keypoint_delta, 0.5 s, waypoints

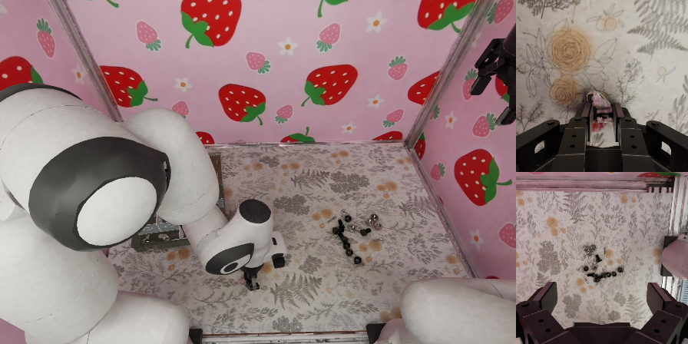R 429 347 445, 0 100 0, 3 0 -100, 85. L -49 843 301, -9 99 -8, 24 -6 -97, 19. Camera 866, -2 77 64, 100 2 0

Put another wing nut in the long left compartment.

R499500500 L495470500496501518504499482
